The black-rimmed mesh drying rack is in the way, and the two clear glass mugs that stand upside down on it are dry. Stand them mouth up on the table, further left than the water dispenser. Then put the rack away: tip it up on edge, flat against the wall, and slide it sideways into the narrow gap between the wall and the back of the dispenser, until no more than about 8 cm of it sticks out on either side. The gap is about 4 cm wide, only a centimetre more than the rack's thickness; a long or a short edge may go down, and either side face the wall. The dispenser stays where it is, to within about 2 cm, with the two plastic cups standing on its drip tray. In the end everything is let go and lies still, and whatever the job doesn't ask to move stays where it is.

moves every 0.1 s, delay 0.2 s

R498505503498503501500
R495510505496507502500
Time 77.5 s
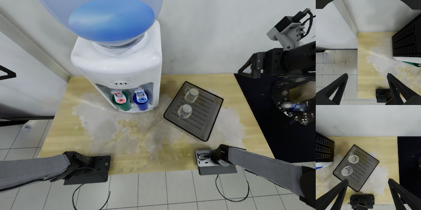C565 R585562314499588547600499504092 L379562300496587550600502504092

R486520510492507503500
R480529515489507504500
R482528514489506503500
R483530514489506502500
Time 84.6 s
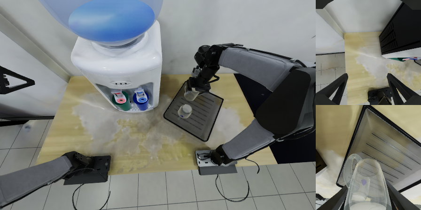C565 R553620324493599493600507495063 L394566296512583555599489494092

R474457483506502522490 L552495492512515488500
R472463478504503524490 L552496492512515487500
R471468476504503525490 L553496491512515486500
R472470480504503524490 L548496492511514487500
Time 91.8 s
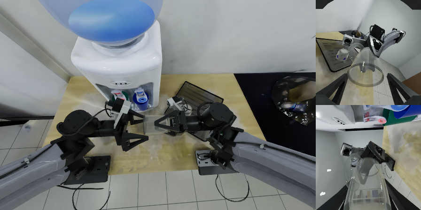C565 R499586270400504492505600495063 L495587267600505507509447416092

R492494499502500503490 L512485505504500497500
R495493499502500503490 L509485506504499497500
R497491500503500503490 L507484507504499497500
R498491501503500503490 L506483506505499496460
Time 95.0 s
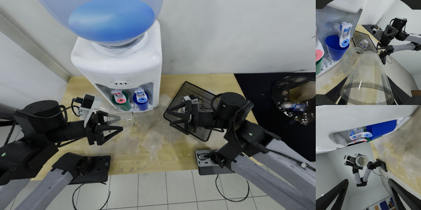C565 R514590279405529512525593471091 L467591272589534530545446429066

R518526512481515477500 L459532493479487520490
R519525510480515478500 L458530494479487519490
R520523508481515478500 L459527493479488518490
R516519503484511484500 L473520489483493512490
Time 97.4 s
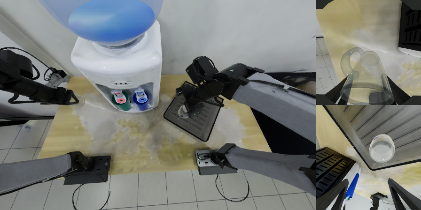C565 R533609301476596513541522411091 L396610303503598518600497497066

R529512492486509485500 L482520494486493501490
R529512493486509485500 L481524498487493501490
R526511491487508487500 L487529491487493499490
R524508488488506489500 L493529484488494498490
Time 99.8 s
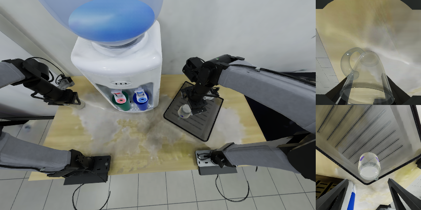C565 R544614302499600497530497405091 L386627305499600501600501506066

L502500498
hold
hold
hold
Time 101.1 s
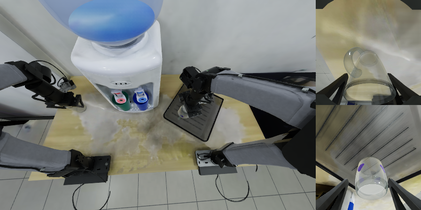C565 R543625302499600498530498405091 L388628302501600497600499506091

R500511499 L502494497498500499500
R501509497 L503484494497500498500
R501508496 L504474493496500498500
R501508495 L502460499499501499500
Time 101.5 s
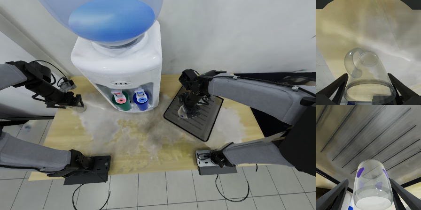C565 R543629302498600498530499405091 L388628302501600497600500506091

R502508495 L500451505502501500500
R501506496 L501460503
R500504498500500500460 L506463501504501499500
R499502500500500500460 L510465498506502498500
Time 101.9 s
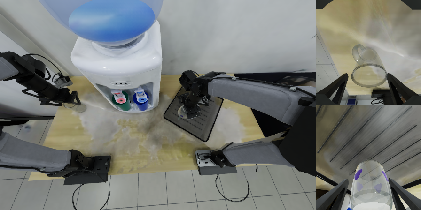C565 R544631301499600498530498405091 L387620303501600496600499506091

R499501500500500500473 L518466495509503495500
R500501499500500500478 L525466493513503493500
R500501499500500500478 L535473486514504490500
R500501499500500500478 L544482477512506487500
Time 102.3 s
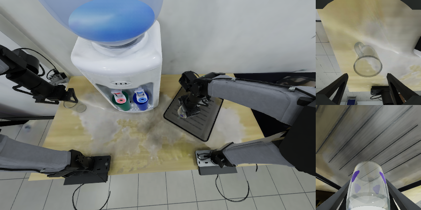C565 R544631302499600498530499405067 L389614303502600499600498506091

L537489482509506489500
L537489485510507489500
L540489485512508488500
L537490486511507489500
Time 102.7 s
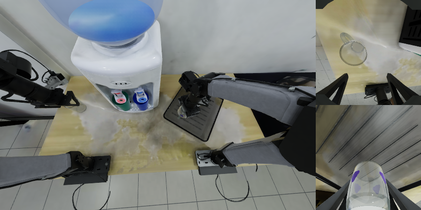C565 R544631302499600498530499405067 L397610296510599507599490505091

L539487488513508489500
L542487488514508488500
L537490490512508489500
R500493495498498501490 L538487490514508488500
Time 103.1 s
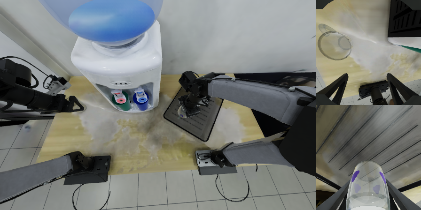C565 R544631302499600498530499405067 L407609290520597513598480500091

R501486491496497502490 L541486489515509486500
R501486491496497502490 L534489491512508489500
R494473495501496506490 L534487492512508489500
R488460499505495510490 L535487493512508488500
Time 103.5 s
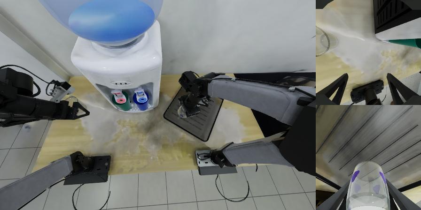C565 R544631301499600498531499405067 L417608285530593520595471494091

R486455503507495512490 L534490491511508488500
R477453502511492516490 L538487490513508487500
R469454499513489519490 L541485490514509485500
R464455494514486522490 L544484489515510484500
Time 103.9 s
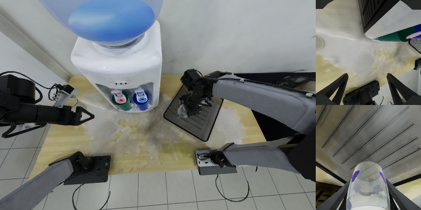C565 R542626301494600501533503406067 L425606281538589526592464487091

R461458492516485524490 L544482491516509483500
R463463491516485525490 L543482493515508482500
R463463491517484525490 L543481494515508482500
R462461494518484527490 L542479497515508481500
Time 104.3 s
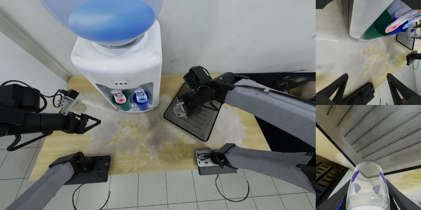C565 R534617297477597510541519411067 L436604276550581530586455476091

R461458495519484527490 L541478499516508481500
R461457495520483528490 L539477500516508481500
R462455494520482528490 L539476500516509482500
R463454493521482529490 L538474501517509482500
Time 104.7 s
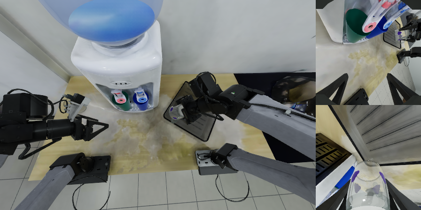C565 R527612292458589517547537420067 L447602273563570534577447465091

R464452493522482530490 L538472502517510481500
R465450492523481530490 L537470502517510481500
R465447492524481530490 L537468502518511481500
R466445491525480531490 L537467501519512480500
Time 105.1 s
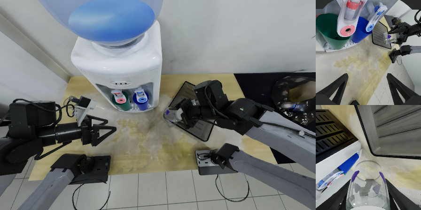C565 R521608287440577520548555431067 L458599272574557535567443452091

R468443490525480531490 L536465500519512480500
R470442489526480532490 L535462500520512480500
R471440487527480532490 L534459499521513479500
R473438485528479532490 L533458498522513479500
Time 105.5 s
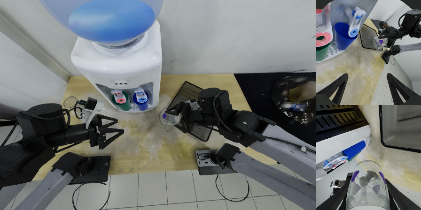C565 R515604283424562519544571445067 L468596270585542532553440440091

R476436484528479533490 L532456497523513479500
R478434484529479533490 L531455496523513478500
R481433482530479533490 L530457496522513479500
R485438486527483528490 L521463496518510483500
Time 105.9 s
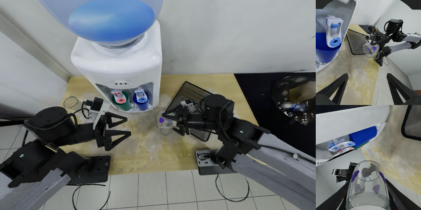C565 R510600279411543514535585460067 L477591269593526525536441427091

R488438484527484527490 L519465495517510484500
R490440483527484527490 L517468493516510485500
R492445483526485525490 L516475491514510487500
R493451485523487522490 L514479491511509489500
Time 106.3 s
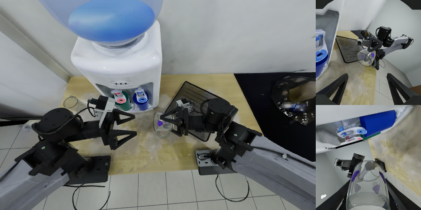C565 R507596276404528508525593472067 L483587270597515521525444421091

R494457487520488519490 L511479491511508489500
R495463487517489517490 L510480491510507490500
R496465488516490516490 L509483491509507491500
R496468489514492514490 L508484491508506493500
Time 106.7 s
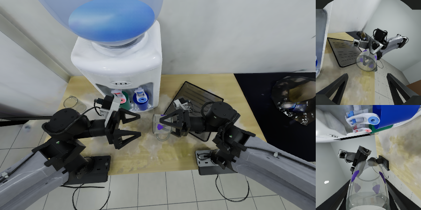C565 R505592272401515501514598484067 L488587270599508514516445418091

R496469491513492513490 L507486492507506494500
R497470492512493512490 L505485491507505494500
R498469494511495511490 L504485492507505494500
R499468495511495511490 L502485492507504494500
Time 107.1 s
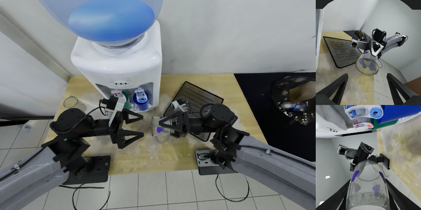C565 R504593271401511496512598487067 L490588269599508511514444418091

R499467495511496511490 L502485493507504494500
R499468495511496511490 L501486492507504495500
R499469496511496510490 L501486492507504495500
R499472496510497509490 L501488493506503495500
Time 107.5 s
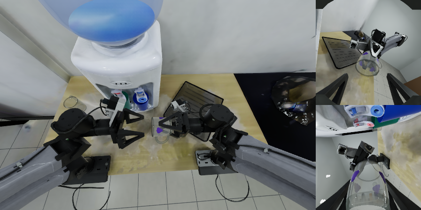C565 R504592270401510496511599487067 L491588269599507511513444418091

R499475497509497508490 L500490495505502496500
R499479499507499506490 L500492497504501497500
R499485501505499504490 L500495499
R499490502503500502490 L500497500
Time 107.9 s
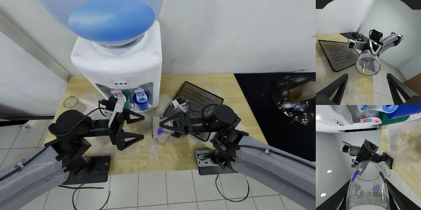C565 R504588269400505493505600493067 L491585268600503508508448415091

R499493503
R499498503
R500501502
R500502502
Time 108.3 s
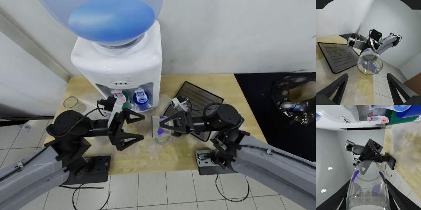C565 R503584269400502492502600497067 L491584267600501508507449414091

R500502502
R500502502
R500502501
R500502501
R500502501
R500502501
R500502500
R500502500
R496501502500502500490 L503500501500498501500
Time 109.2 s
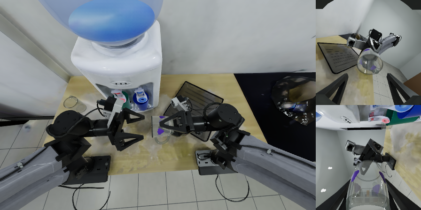C565 R503584269400501492502600498067 L491584267600501508507449414091

R493499503 L505499501500497501500
R490499503 L508496500500497501500
R488498504 L510494502501496501500
R487498504501503502490 L512494505502496500500
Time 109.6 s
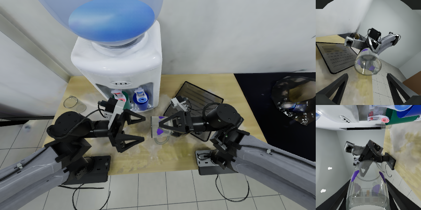C565 R502585268400502491503600497067 L492584266600501506506449414091

R487496504502503502490 L513493508502496500500
R487495503502503503490 L514492511503496499500
R487494503502502503490 L515489511503496499500
R489494503502502503490 L514486509504497498500
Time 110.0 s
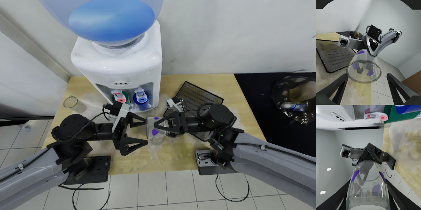C565 R499586268401504491505600495067 L495586264600504506507447416091

R490495502502502502490 L513483508505498497500
R494494502502502503490 L509485509505498497500
R496494503502502503490 L507485509505497497500
R498496504501502503490 L505484509506497496460
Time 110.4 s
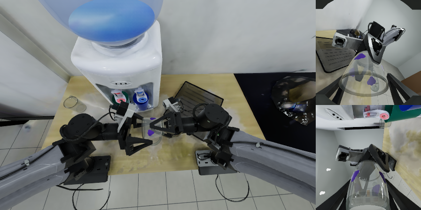C565 R496586268401504490505600496067 L498588264600506505508446416091

R498496503501502503490 L505483509506498496460
R498496503501502502490 L504483508506498496472
R499496504501502502490 L504483507506499496475
R499496504501502502490 L504483507506499496475
